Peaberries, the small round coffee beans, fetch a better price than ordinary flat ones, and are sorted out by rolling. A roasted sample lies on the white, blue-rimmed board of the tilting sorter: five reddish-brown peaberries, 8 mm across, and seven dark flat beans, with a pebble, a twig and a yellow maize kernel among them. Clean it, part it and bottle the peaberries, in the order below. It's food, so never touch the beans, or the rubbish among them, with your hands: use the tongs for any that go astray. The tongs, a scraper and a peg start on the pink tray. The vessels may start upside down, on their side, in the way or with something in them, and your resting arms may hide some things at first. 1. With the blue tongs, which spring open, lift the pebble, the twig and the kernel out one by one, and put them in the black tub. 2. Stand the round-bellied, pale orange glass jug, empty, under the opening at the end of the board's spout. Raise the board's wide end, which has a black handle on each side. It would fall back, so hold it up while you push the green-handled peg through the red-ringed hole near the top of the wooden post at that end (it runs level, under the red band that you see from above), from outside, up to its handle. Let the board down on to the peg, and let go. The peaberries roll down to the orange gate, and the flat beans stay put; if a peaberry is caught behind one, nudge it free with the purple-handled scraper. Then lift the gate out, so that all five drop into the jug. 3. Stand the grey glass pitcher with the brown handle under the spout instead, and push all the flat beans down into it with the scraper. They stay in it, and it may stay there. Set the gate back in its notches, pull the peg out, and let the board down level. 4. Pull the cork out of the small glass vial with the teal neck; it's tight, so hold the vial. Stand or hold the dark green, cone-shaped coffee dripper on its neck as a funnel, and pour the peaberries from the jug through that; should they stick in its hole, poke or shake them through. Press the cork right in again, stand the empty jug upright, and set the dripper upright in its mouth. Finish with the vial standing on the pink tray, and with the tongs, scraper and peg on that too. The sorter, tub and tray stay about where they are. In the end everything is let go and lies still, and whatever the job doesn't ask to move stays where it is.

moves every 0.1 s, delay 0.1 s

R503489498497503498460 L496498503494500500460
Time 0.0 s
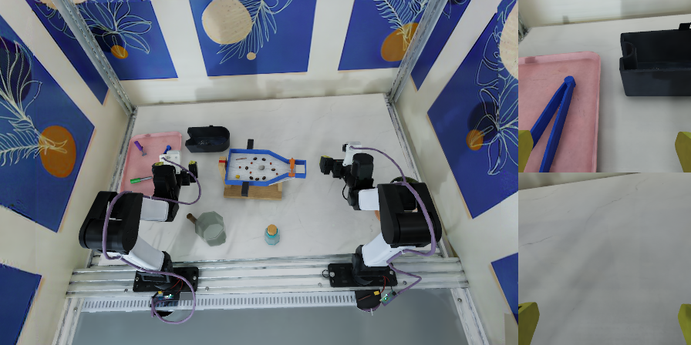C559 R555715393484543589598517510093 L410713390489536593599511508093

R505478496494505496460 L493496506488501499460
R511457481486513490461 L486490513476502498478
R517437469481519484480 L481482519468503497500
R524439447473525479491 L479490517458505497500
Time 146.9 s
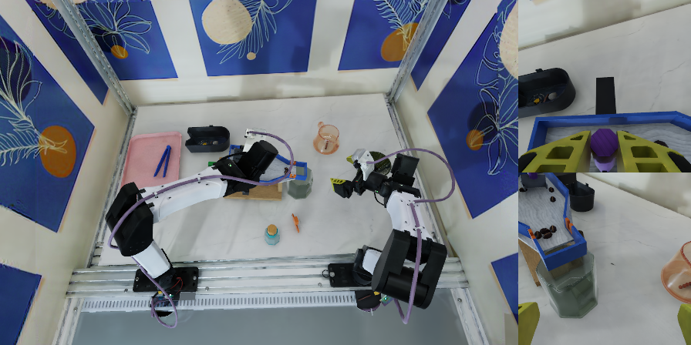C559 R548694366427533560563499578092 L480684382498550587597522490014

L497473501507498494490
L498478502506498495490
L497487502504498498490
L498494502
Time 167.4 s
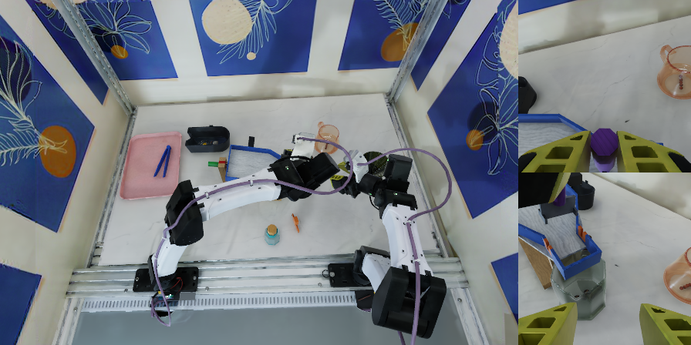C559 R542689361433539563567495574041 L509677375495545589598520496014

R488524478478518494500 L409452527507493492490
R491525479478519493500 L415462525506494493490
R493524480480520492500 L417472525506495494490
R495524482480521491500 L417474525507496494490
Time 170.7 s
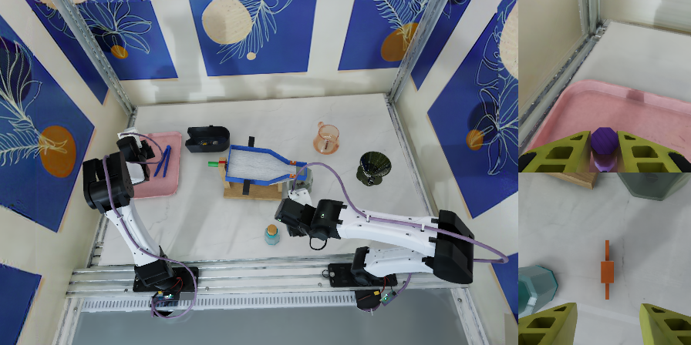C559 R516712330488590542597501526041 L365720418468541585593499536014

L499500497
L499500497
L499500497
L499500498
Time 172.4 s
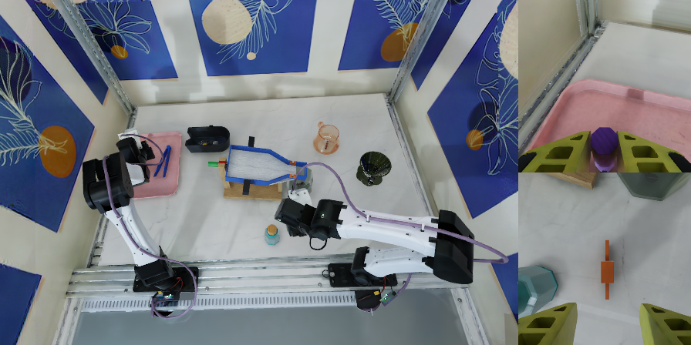C559 R516712330488590542597501526041 L365720417468541585594500535018

R499511504 L499498501501500500521
R498515505 L499486509505500502500
R498518506 L504477501507501502500
R499521505 L507472490507501502500
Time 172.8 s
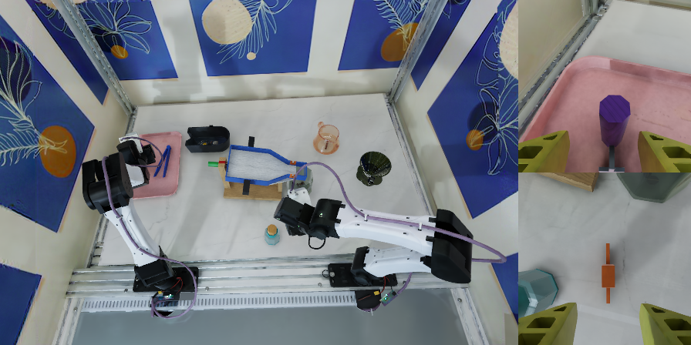C559 R515713331488590542597501525041 L365725414468547583593500536044

R500522505 L518455476505506505500
R499522505 L528436469504511507500
R498522505 L543427473501524512500
R497522504498498501500 L554433477496535516500
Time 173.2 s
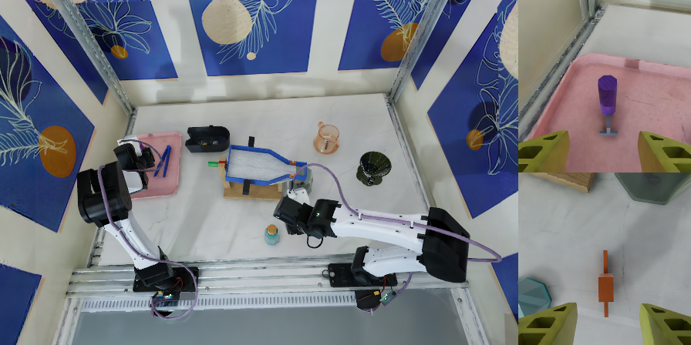C559 R515717333489590543597500525041 L370714405471545584595504531044

R497521504498498501500 L564455477489542518500
R498521504499498501500 L572475473483546519500
R498521504 L576481473481548519500
R498520503 L575476473483549519500
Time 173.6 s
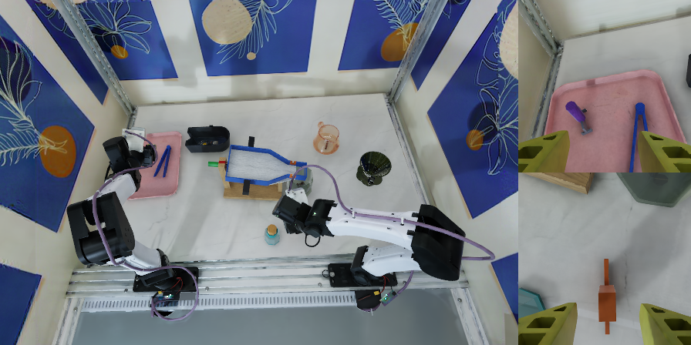C559 R515721335489590542597500525041 L386697398494549587597522494044

R499516502 L574473471485550519500
R499512500498498501500 L573476467485549519500
R500510498 L573481463484549519500
R501510497 L572484460483549519500
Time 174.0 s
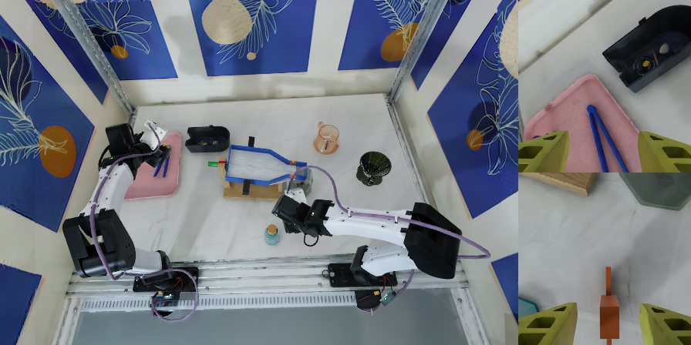C559 R514723337489590543597500525041 L406688392521563575577537448044

R502510497 L569487458483548519500
R502510497 L567493458482547519500
R502509498 L562506457480545519500
R501506498 L557512457479543519500
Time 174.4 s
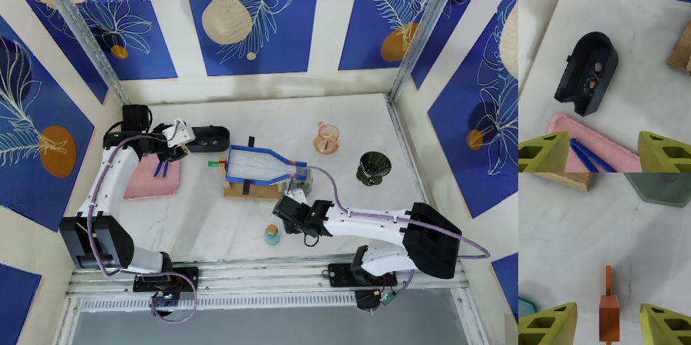C559 R514724336489590542597500526041 L429680384538576552534541415044

R500502499 L541519463483534517500
L528523469486526514500
L512519477490515509500
L504510487493507505500
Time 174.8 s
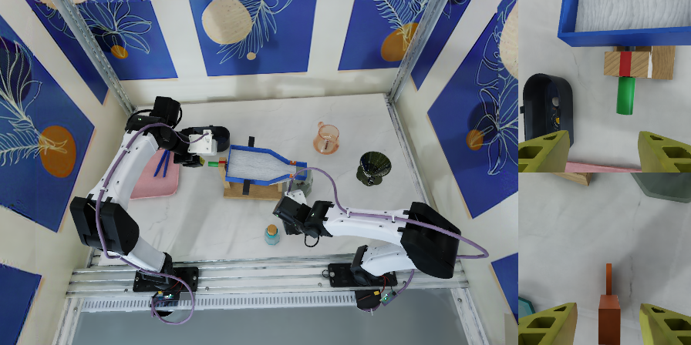C559 R514725336488591541596501527041 L443684375539588527496531405044

L500504494496503503500
L501502496497502502500
L502501497497502501500
L502501497497501500500
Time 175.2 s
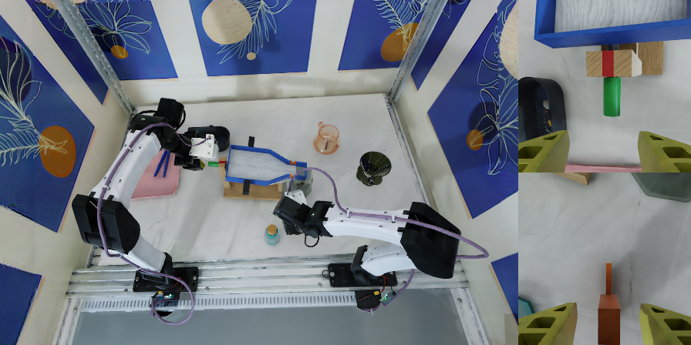C559 R514725336488591541596501527041 L443686374538590524492529405044

L503500497
L503500497
L502500498
hold
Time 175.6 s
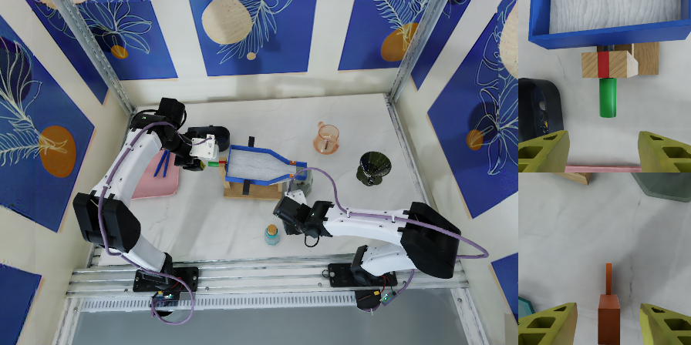C559 R514725336488591541596501527041 L443686373537590522491527404044

hold
hold
R500500500501500500460
R500500500501500500460
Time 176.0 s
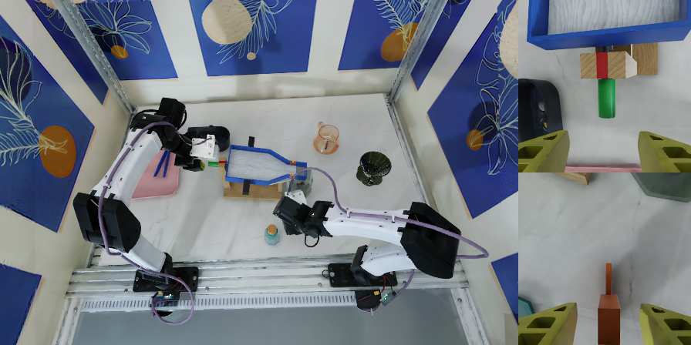C559 R514725336488591541596501527028 L443686373537590521491527404044

R500499501501500500485
R500499501501500500490
R500499501501500500490
R500499501501500500490
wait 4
R500489501
R500479501
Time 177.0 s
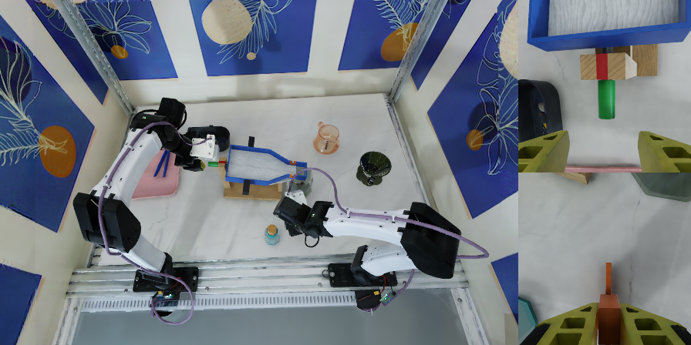C559 R514725336488591541596501527011 L444686373538590521491526404044

R505459498500501500490
R508440496
R514429497498504502490
R523429497496506500490
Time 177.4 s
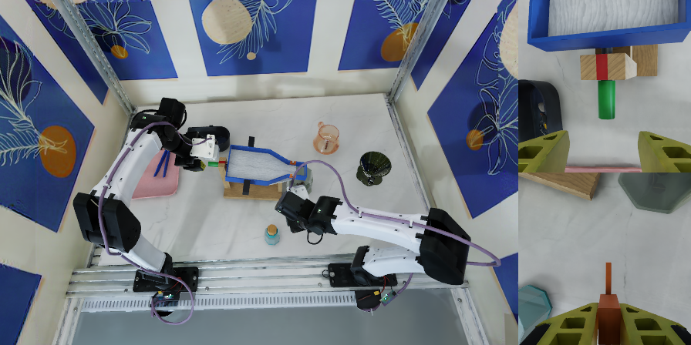C559 R515713336485589542596503527011 L444686373538590521491526404044

R527435503492508499490
R527440510489510499490
R520444519487510500490
R512450525485508501490
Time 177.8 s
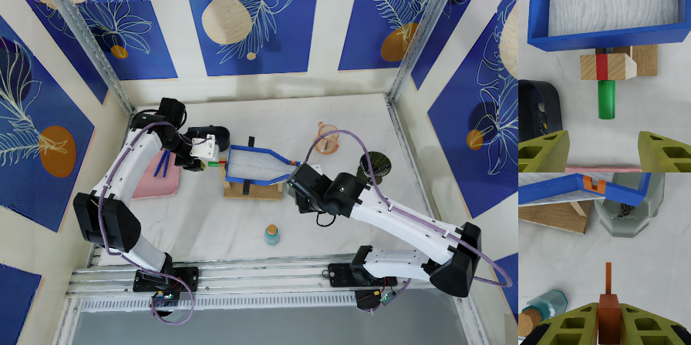C559 R521689342486589544599509514011 L444686373538590521491526404044

R503462534484507502490
R498470540484507503490
R488488546485506505490
R480502550486505506490
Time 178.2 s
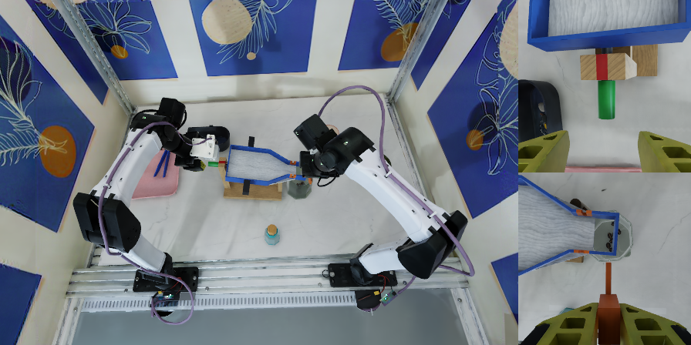C559 R523675358490592538599512498011 L444686373538590521491526404044

R477519540488502505490
R476528531491501505490
R480527516494499505490
R482523511498499506490
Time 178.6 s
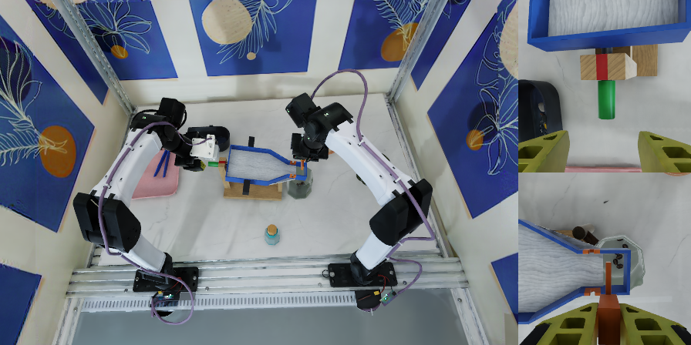C559 R519681370491595529599512492012 L444686373538590521491526404044

R486522507498499505490
R488520505498499504490
R487514505499499505490
R488513505499500505490
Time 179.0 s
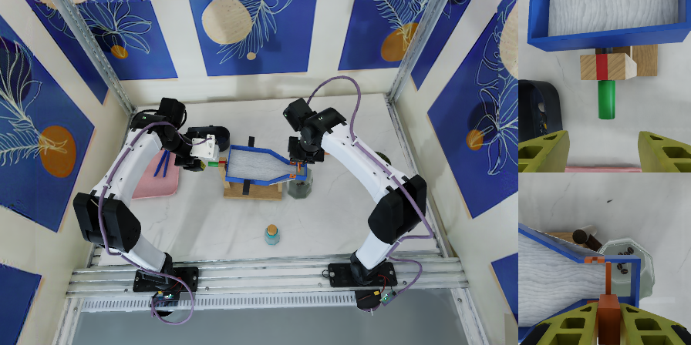C559 R518687372490595528599512492012 L444686373538590521491526404044

R489510503498500504490
R490506503498500504490
R490504502498499504490
R491504502498499504490
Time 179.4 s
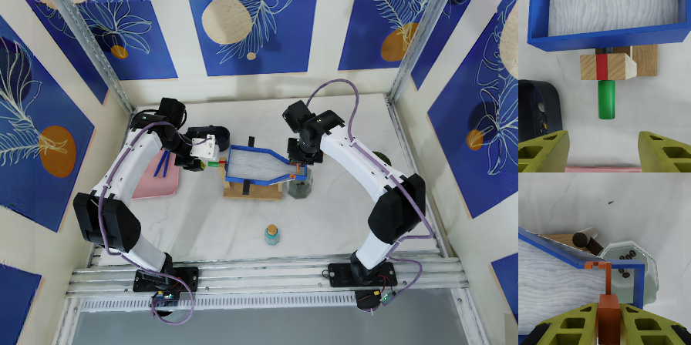C559 R517689372490595529599513492012 L444686373538590521491526404044

R491506501498499504490
R490507501498500504490
R492509500497500503490
R493508500498500503490
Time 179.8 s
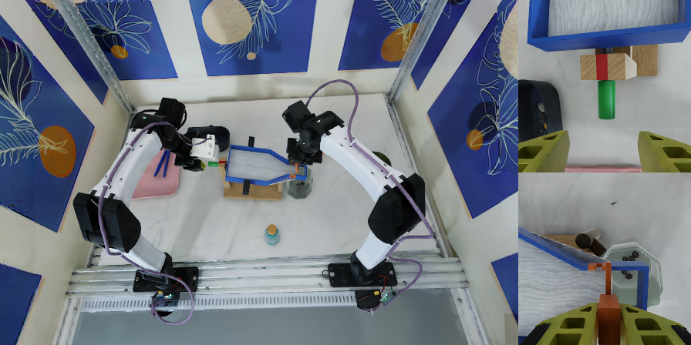C559 R516689373489595529599514492012 L444686373538590521491526404044

R493507501498500502490
R494506500498500502490
R494504501498500502490
R494504501498500502490
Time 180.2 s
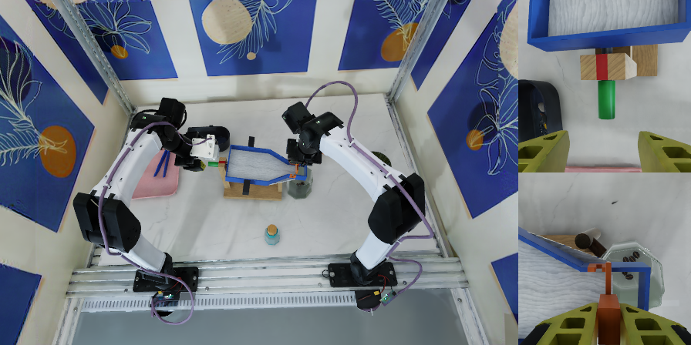C559 R516690373488595529599514492012 L444686373538590521491526404044

R494504501498500502490
R495504501
R496504501
R497502501
hold
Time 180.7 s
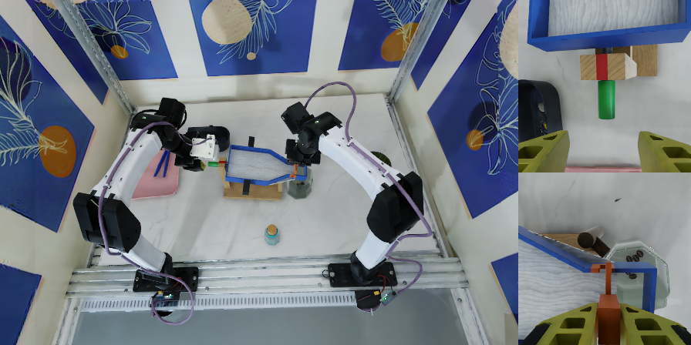C559 R515691373487595527599515492012 L444686373538590521491526404044

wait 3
R498497500
R496495499
R496495499
R497495499
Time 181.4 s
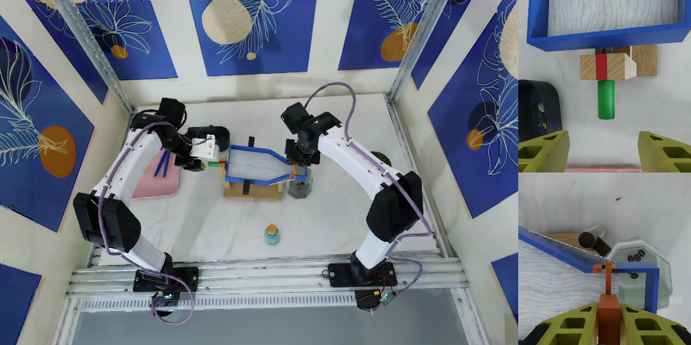C559 R515691373487595527598516492012 L444686373538590521491526404044

R499495499
R500494499
R499496499
R499496499
R499498499
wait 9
R500501500
R499503500
R499506500
R499508500
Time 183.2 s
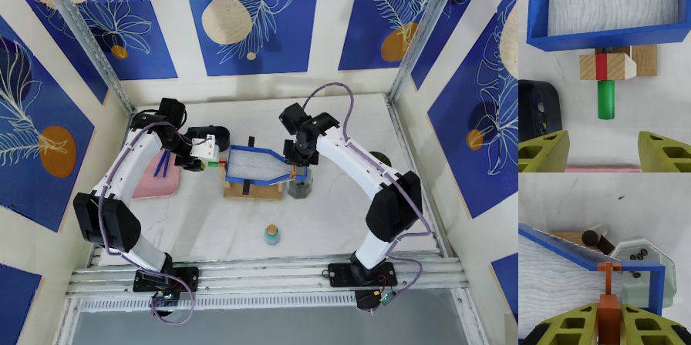C559 R514691372487595527598516492012 L444686373538590521491526404044

R499508500
R499507500
R499507503
R499508506
R499507509
R499507511
R499507511
R498507510
R498506508502499501490
R498503506505499501490
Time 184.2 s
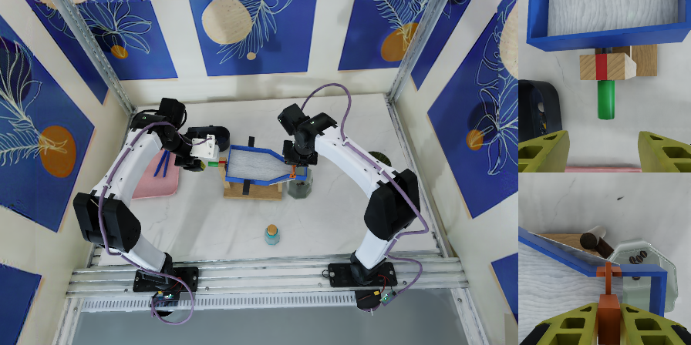C559 R514693373488596527599514492012 L444686373538590521491526404044

R498503505508500501490
R500502505511501501490
R500499505513501501490
R500499504512502501490
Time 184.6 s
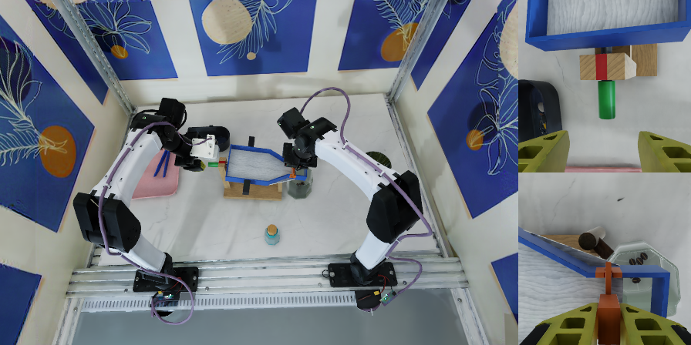C559 R514695373488595530599514493012 L444686373538590521491526404044

R500499503511502501490
R500500502509502501490
R500500501508502501490
R500500499507502501490
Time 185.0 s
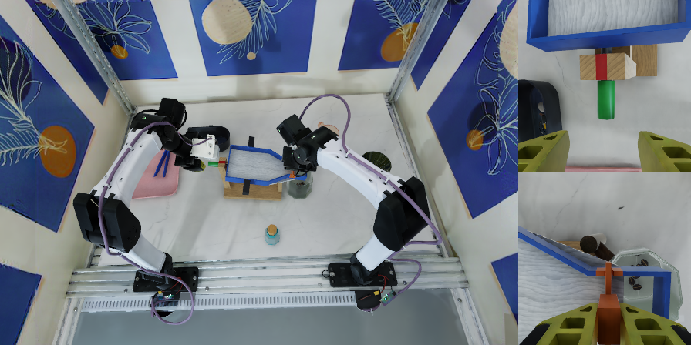C559 R513695372489592538599515493012 L444686373538590521491526404044

R500500500506501501490
R501499500504501501490
hold
hold
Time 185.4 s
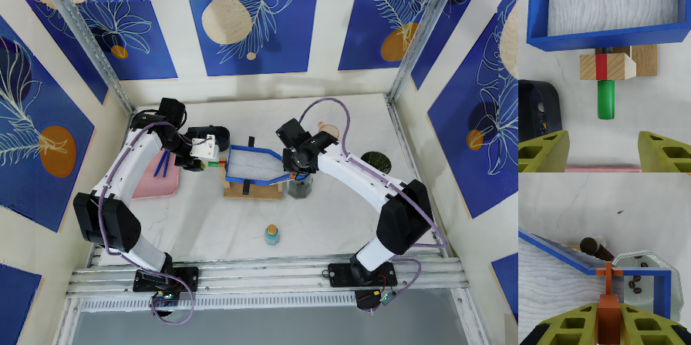C559 R513695372490590542599515493012 L444686373538590521491526404044

hold
R501499500502501501540
R501499500502500501540
R501498500501500500540
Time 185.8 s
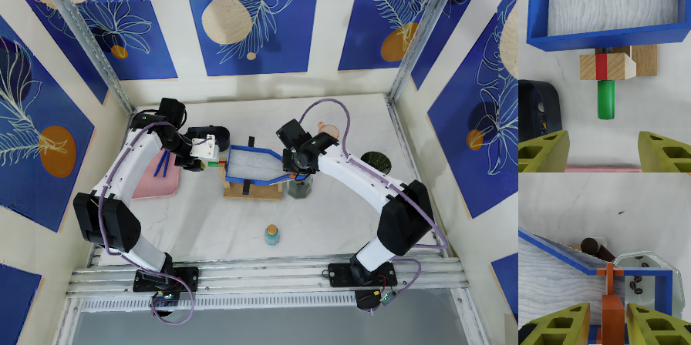C559 R513696372489590543599515493036 L444686373538590521491526404044

R503497500501501500515
R503496500501501500507
R503497500
R502499500
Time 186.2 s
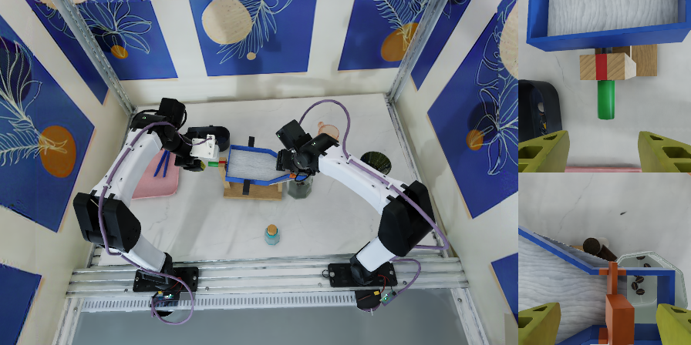C559 R513695372488589543598516493063 L444686373538590521491526404044

R502501501
R502501501
R502501501
R503490495
R504479489
R491462477497500500500
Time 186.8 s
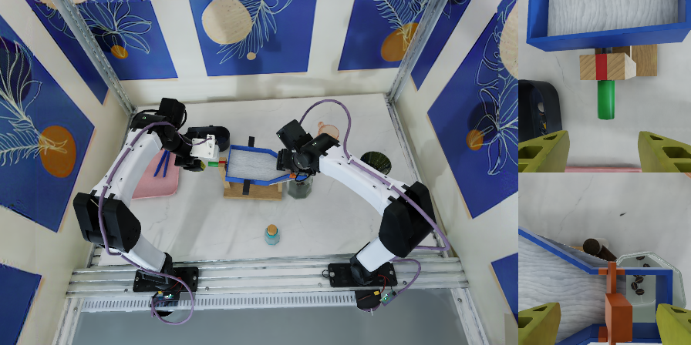C559 R513695371489589544598516493063 L444686373538590521491526404044

R476447468495499501500
R452454461490498501500
R440477456483499499500
R436513455477500494500
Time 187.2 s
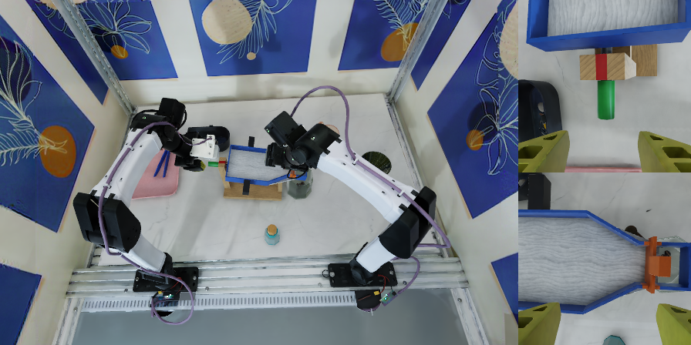C559 R501676364480588544597523497063 L444686373538590521491526404044

R437534454474501492500
R453534460478502494500
R466526468482502497500
R485516479487503498500
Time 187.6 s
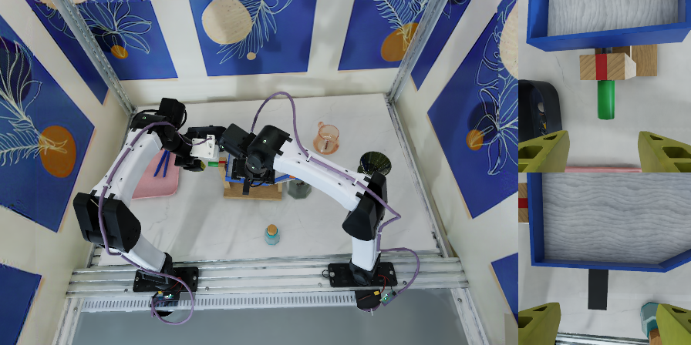C559 R479681353483594528598519496063 L444686373538590521491526404044

R493510486490502498500
R498510491492501497500
R498510491493500497500
R498511492493499497500
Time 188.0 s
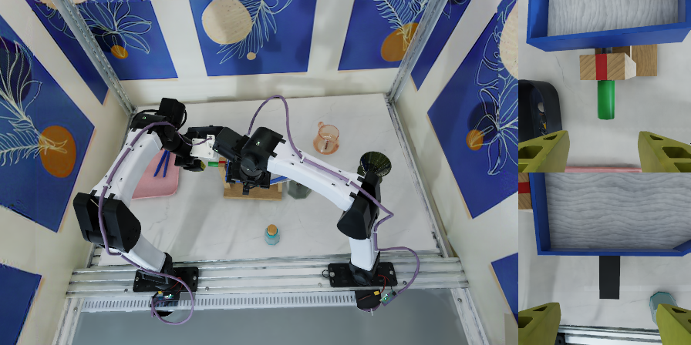C559 R477682351483595525598520492063 L444686373538590521491526404044

R497511492493499497500
R498510493494498497500
R499506494496499498500
R500502496
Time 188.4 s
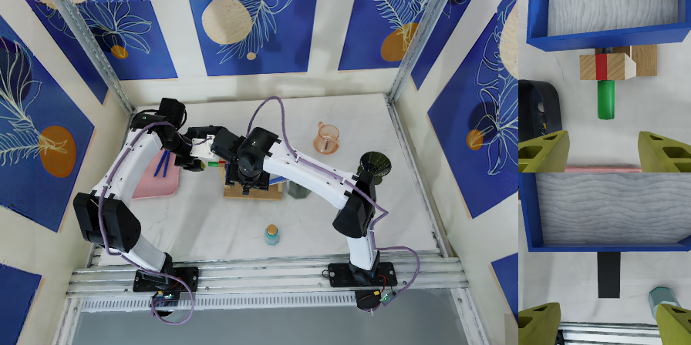C559 R477684349485597520598517492063 L444686373538590521491526404044

R500499498
hold
hold
hold
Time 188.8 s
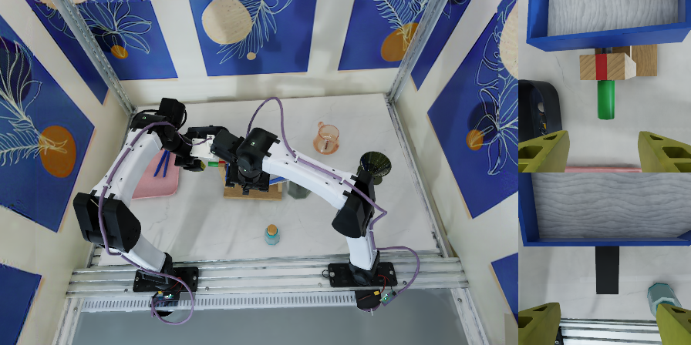C559 R477685348485597519598516492063 L444686373538590521491526404044

R499503502 L502503501
R499507502 L504507501
R498511503 L505510502
R498516504500499500500 L506512504
R498519505 L508511507
R497518506 L508511509503500500500
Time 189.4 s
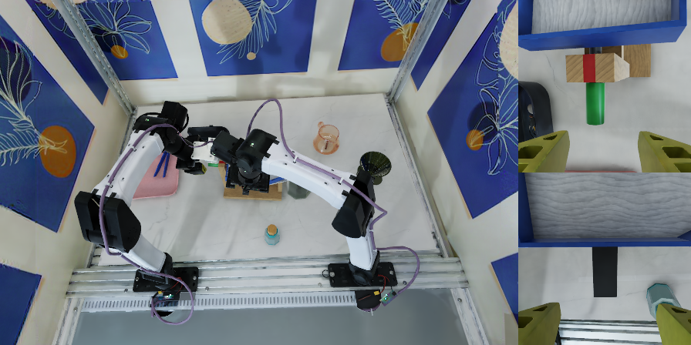C559 R477687348487597518598515492063 L444689371537591518491523403044

R496517507 L509511510504500500500
R495517507 L508511511504500500500
R495517507 L508512512503500500500
R496517507 L507512512503500500500
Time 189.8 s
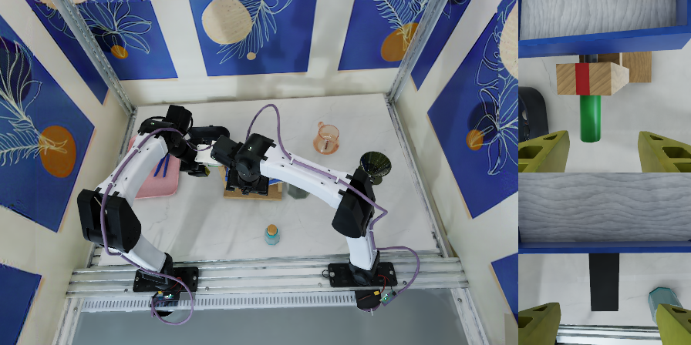C559 R476691349487598518599515492063 L446693371538591518491523403044

R496517507 L507512512503500500500
R497516507 L507511511503500501500
R497512507 L506507510504500501500
R498509506 L504504509504500501500
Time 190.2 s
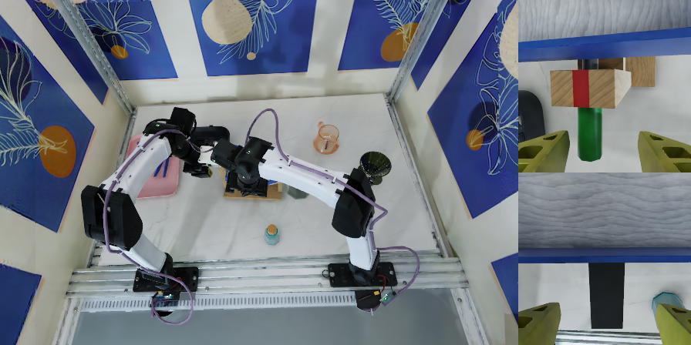C559 R475695349486597518598515492063 L447696373538591518491523403044

R499508506 L502502508504500501500
R501508505 L501501508503499501500
R501508504 L501501508503499501500
R502508504 L501501507503500501500
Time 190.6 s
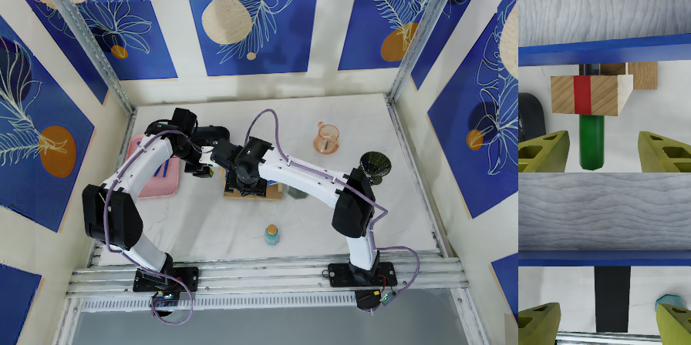C559 R474695349485597518598516492063 L448697373538590518491524403044

R502506504 L501501506
R501502504 L501501504
R500500503 L500501502
hold
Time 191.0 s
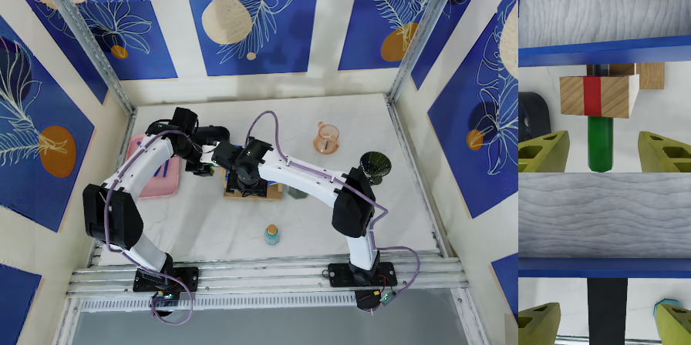C559 R475697350486597518598516493063 L448697374538590520491526404044

hold
hold
hold
R501499500500500500460 L500500500500500500462
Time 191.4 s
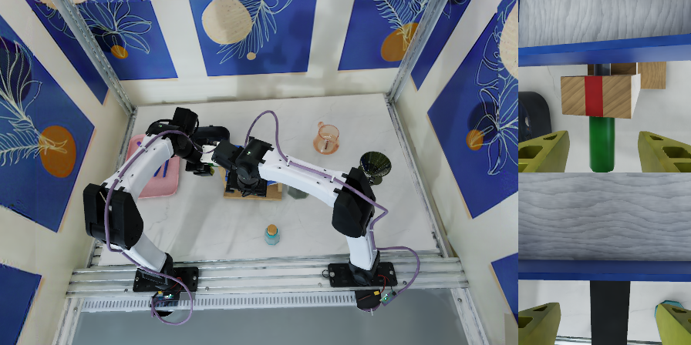C559 R475697350485597519598516493063 L448697375538590521491526404044

R501499500500500500460 L500500500500500500462
R501499500500500500466 L500500500500500500482
R501499500500500500485 L500500500500500500490
R501499500500500500490 L500500500500500500490
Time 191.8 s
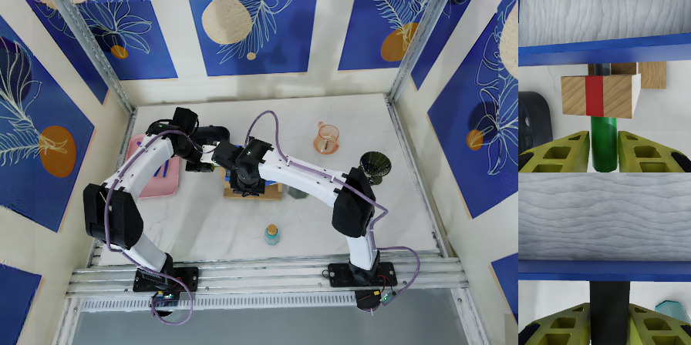C559 R475697350485597519598516493020 L448697375538590521491526404017

R501499500500500500490 L500500500500500500490
R501499500500500500490
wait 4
R501497500500500502490
R502496500500500504490
R502494499500500506490
R502493500500500507490
R502495500500500505490
